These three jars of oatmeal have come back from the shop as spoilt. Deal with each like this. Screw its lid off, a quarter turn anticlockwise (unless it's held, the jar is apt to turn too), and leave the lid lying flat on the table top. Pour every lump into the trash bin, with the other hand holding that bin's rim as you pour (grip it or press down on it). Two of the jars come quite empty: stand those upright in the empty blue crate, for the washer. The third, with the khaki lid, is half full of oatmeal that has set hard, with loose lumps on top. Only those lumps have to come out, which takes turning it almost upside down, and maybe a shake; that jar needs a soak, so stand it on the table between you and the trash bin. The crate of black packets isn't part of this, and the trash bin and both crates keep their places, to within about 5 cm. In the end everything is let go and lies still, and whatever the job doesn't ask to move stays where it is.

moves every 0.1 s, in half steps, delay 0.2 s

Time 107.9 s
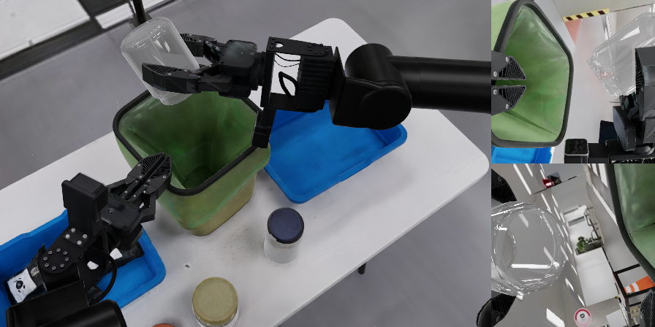C562 R459634367401499515486465407085e607633345 L464670342541529586590502457009e477667213

R501498504 L502522496
L502522496
L500520497
L500520497
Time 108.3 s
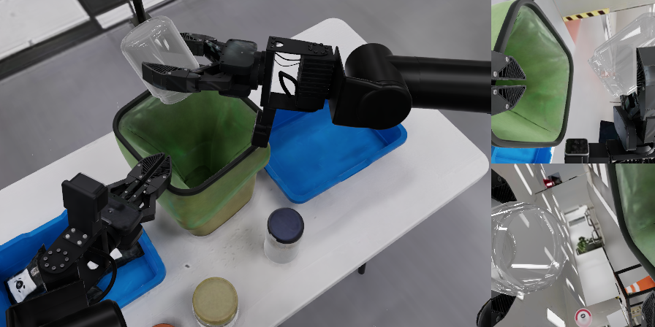C562 R459634368401498515486465407085e607633345 L464670342541529586590502457009e477667213

L502522496
R514504509493502501490 L500512494
R524508519484504500490 L499502493
R546516534467506502490 L498478486
R562520544453508504490 L499456480497504500500
R581532557437512504490 L512434474498512501500
R589538560429512506490 L525424468497516503500
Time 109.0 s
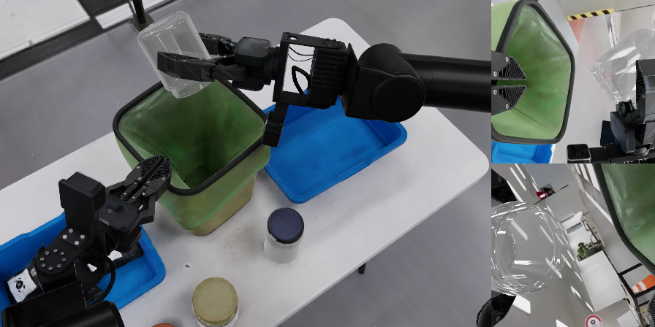C562 R466636374402500519483449416085e613635345 L464668340542531585590499456009e476666212

R589544560424514507490 L551432458495520507515
R585546556420516509490 L571446451492524509515
R578552544418516510490 L587472448488522510532
R574558539416518510490 L594490447486520512525
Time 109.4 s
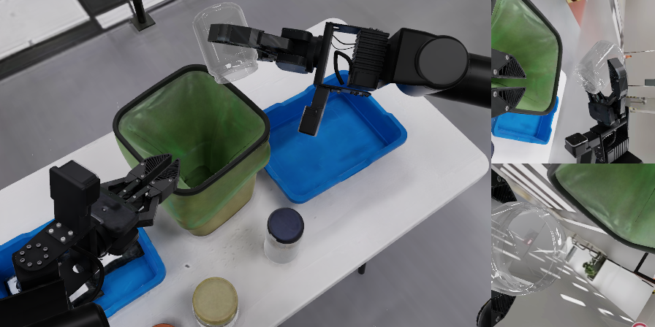C562 R482643385404507527480415451085e625638343 L470656333550534580585499448013e471661210

R567568529414518511490 L601518449483518514538
R562570523414520511490 L600538453482516516528
R556582512413520509490 L589560465480512517539
R551584504414520511490 L576576474479510518528
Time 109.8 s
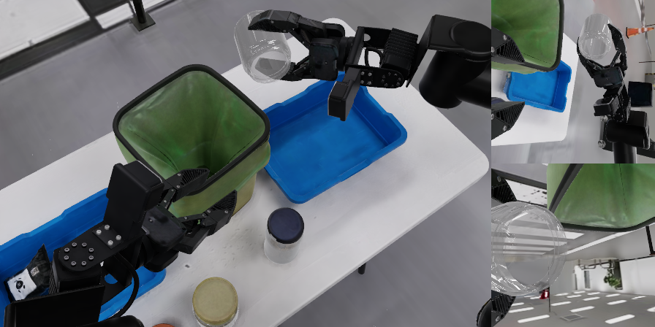C562 R498655394407519531485402514085e635641338 L488654322556547568577500436049e467658207

R546592495414522508490e512540465 L560590487480510520532
R540598489413522507490e505542466 L545598500482508519520
R530600479417522506490 L531592508482506516516
R530604482422522502490 L519582513485504513508
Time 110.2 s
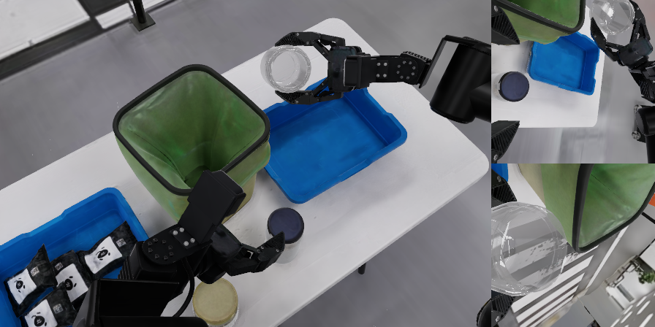C562 R509675396411534529498432573085e639648332 L504669317553563557573500431091e466656208

R522608476435518501490 L512556514491504508500
R517614480448516501490 L508540509494502505500
R510616481465510499490 L501518507
R505614485480506499490 L501506502
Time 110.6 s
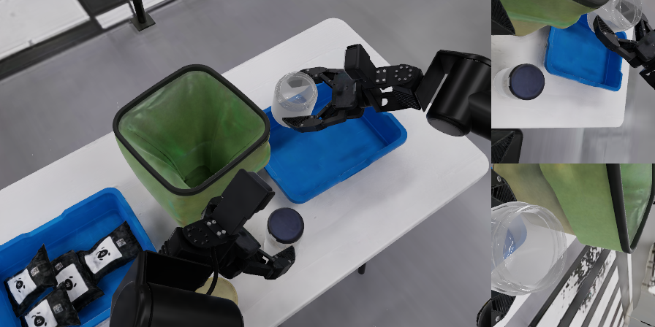C562 R516700391414548519514487598085e636655327 L508686319548573548570500429108e465656213

R499596487493502501490
R498584489
R498556494
R496536495
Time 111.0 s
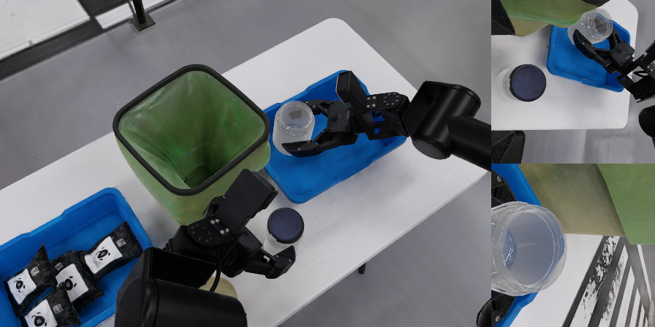C562 R517720389415551516518499598085e631661323 L509688320548574547570500429108e465656214

R494512500
R495510497
R498508494500498500516
R499508493499498498517 Le493492501
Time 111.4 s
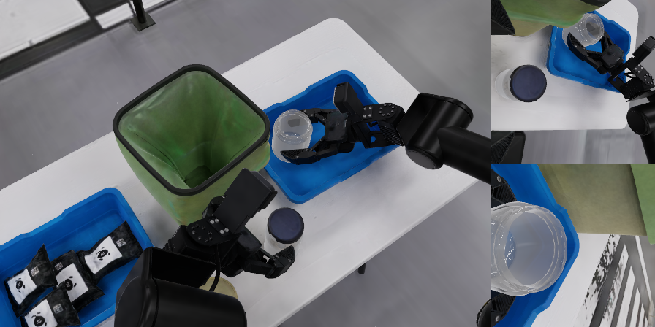C562 R517728389415550516519500598084e626663322 L508688320548574547571500429108e465656214

R501508492499498498514 Le493492501
R498502494498500501507e496506493
R498502494e496506493
R498502494
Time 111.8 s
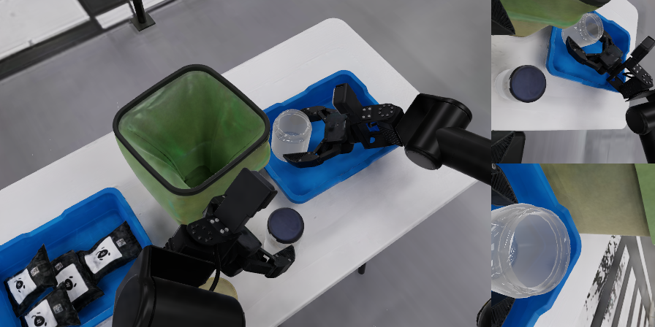C562 R517729389415550516518500598099e626663322 L508688320548574547570500429108e465655214

hold
hold
hold
hold
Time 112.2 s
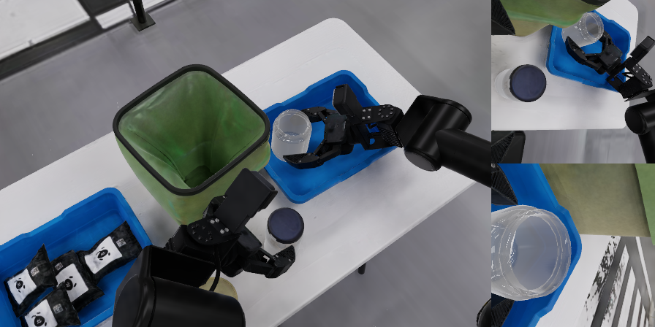C562 R517729389415550516518500598100e626664321 L508688320548574547570500429108e465655214

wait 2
R504496499 L504508505
R510490499 L509516508
R521480497 L517532514
R529474496 L523544520
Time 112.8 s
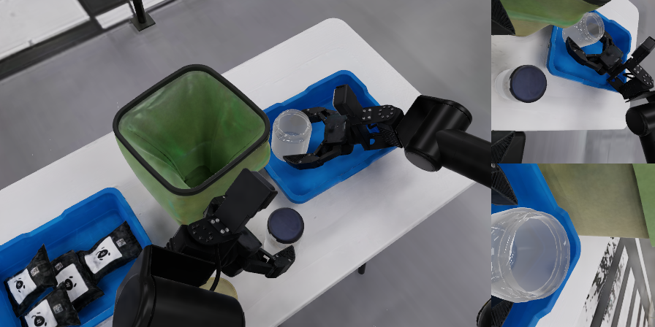C562 R517729388415550515518500598100e627664321 L509689320547574547571500429108e465656214

R536466495 L528554520
R540460494 L531556523
R537462497 L530556522
R532468494 L528552520
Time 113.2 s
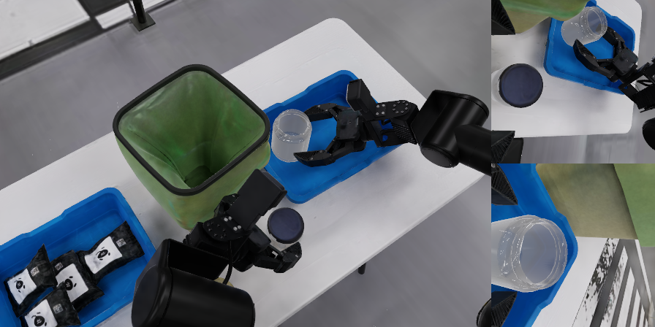C562 R523723387415550515518501598100e635662321 L513698325547574548571501429108e468659217

R522480494 L520538514499500498460
R514488498 L515526508499502498460
R507494499 L507514505500500500460
R504496502 L504504502500500500460
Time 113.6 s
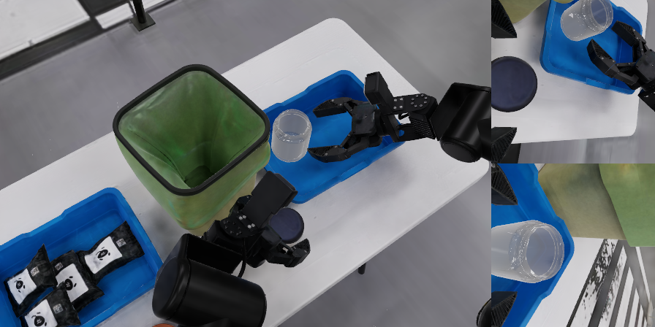C562 R529717386415550515518500598100e642659320 L517707329548574547570500429093e472662220

L503500500500500500460
L503500500500500500460
L503500500500500500460
L503500500500500500460
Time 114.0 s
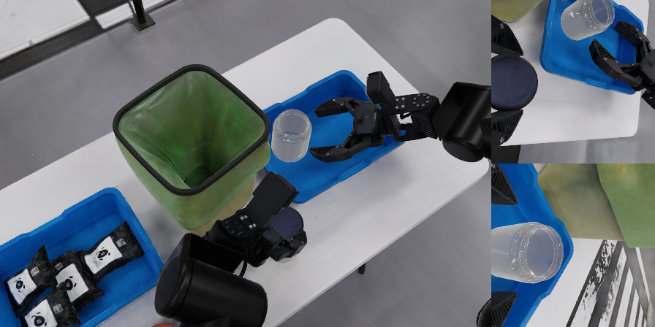C562 R529716386415550515518500598100e643658320 L518708329548574547570500429069e472662220

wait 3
R505490493503494497500 L502494499
R507480483505488496500 L502488499
R508464464509474495500 L500474500506510500490
R508452445512464492500 L500462500511518501490
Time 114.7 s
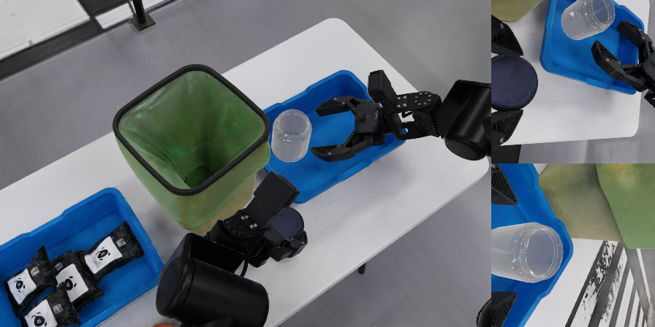C562 R530715385415550514516499599100e645657321 L518708329547575547570500429069e472662220

R502446426516456488500 L493462498518528503490
R494448407518448487500 L495464491522540504490
R482464394518446487506 L484476488524544506490
R472476389518448487506 L483480486527546506490
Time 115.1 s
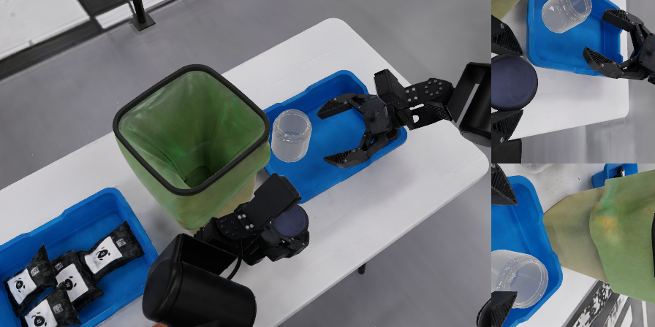C562 R532706373417556495488490599100e650650324 L519701328556570545557507418069e468659218

R464488380516450488507 L479484481525548507490
R461496382516450488500 L479486479523550509490
R461502394512456490500 L477488483521542509490
R464502410512464492500 L476488484518536508490
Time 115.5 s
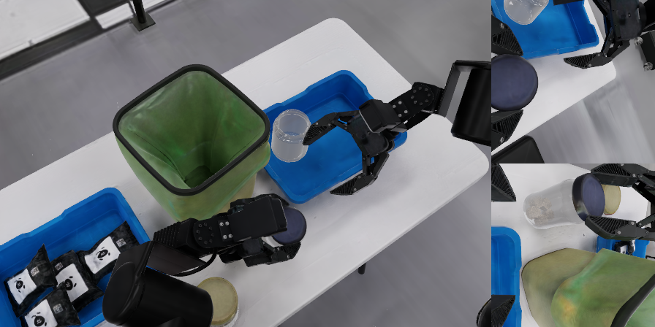C562 R527702350429566474451481585106e648646328 L518697323568565534522526406069e463654216

R475502437509474495500 L484488490514528504490
R482500455505482496500e474514501 L487490498510518502490
R491502481503492497500e486512499 L494494500504508502490
R495498491 L497494503
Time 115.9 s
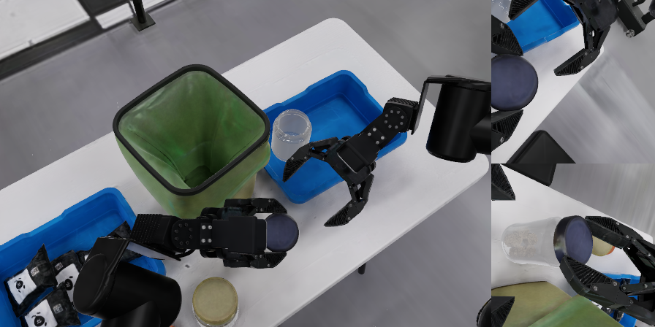C562 R521702334440571465433478571108e641648331 L515695319572565524499536407069e462652219

L498494504
L498494504
L498494504
L498496501
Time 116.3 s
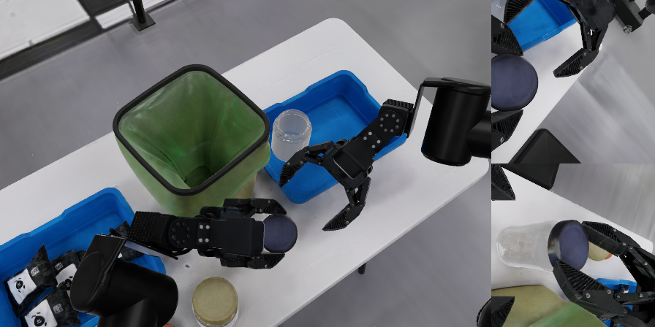C562 R520702332442572464430478568108e639650331 L514695319572565523495537407068e462652220

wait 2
R493506495
R486510491
R476520478
R464526473
